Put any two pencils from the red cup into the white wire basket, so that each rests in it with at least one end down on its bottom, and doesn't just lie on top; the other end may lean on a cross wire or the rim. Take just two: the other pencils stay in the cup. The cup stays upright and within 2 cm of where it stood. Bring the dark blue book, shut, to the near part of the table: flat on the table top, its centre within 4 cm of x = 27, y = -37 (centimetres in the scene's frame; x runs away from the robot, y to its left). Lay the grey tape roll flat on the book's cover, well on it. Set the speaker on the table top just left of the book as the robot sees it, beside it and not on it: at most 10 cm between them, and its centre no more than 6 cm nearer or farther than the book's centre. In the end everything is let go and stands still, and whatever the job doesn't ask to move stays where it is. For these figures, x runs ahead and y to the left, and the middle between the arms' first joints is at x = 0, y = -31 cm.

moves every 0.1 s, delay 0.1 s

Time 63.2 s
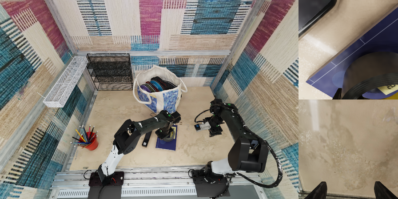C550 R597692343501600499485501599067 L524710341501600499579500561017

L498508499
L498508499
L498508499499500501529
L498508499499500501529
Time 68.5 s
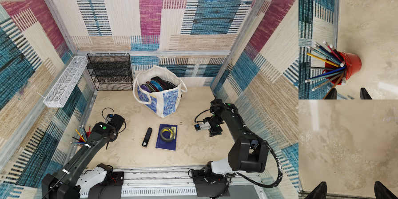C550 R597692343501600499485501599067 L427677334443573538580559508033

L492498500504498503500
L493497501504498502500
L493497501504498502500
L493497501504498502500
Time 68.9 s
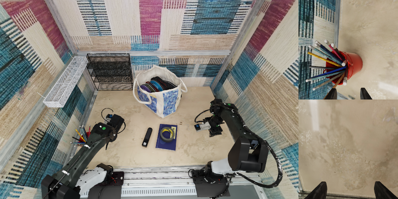C550 R597692343501600499485501599067 L426677333442572538580560508033

L494497501504498502500
L494497501504498502500
L494497501504498502500
L494497501504498502500
L494497501504498502500
L494497501504498502500
L494497501504498502500
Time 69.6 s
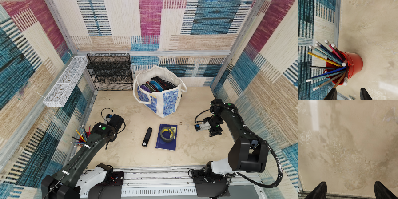C550 R597692343501600499485501599067 L426677333442572538580560508033

L495498500504498502500
L497499500503499501500
hold
hold
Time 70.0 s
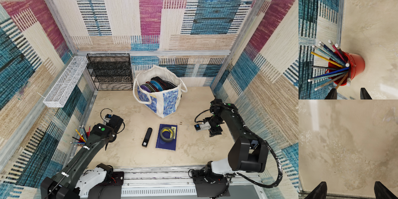C550 R597692343501600499485501599067 L424676333441570539579561511033

hold
hold
hold
hold
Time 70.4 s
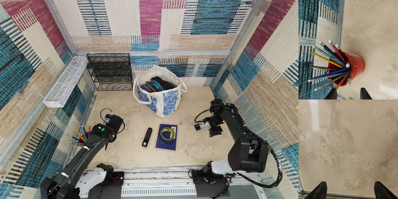C550 R597692343501600499485501599067 L424676334441570540579561511033

hold
L500502510502502500500
L500504519503505499500
L492510521502504499500
L487515520502503499500
L486518518501503499500
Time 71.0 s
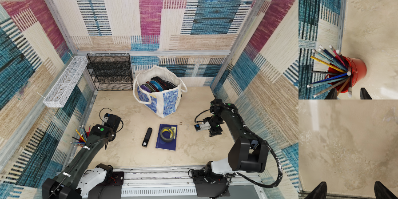C550 R597692343501600499485501599067 L421679337439568541578561513033

L489518518501505498500
L491516517502505498500
L491516514501504497500
L495513511501503497500
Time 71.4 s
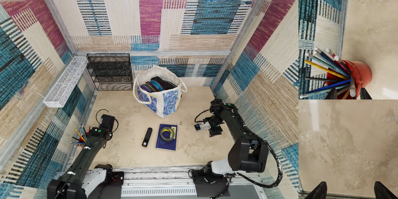C550 R597692343501600499485501599067 L415685339438568538577562513033

L498510508501503497500
L502506508501503497500
L504504506500503497500
L506500507501503497500
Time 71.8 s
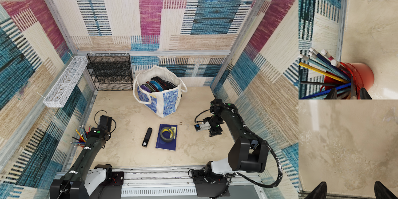C550 R597692343501600499485501599067 L412688339438569538577562513033

L507499506501503497500
L508497506501503497500
L509496507501503497500
L509496506501502497468
L508496506501502497468
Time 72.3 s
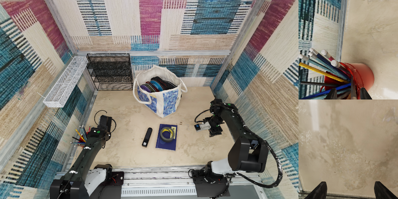C550 R597692343501600499485501599067 L412688339438569538577562513024

L507496506501502497486
L506495506501501498496
L506496506
L506496506
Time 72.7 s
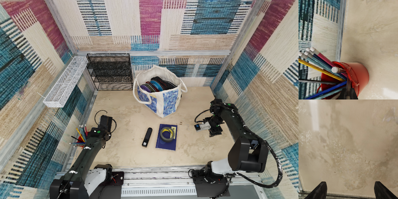C550 R597692343501600499485501599067 L413688339438569538577562513006

L506495504
L506494503500501498496
L507491502
L508488502500500498496
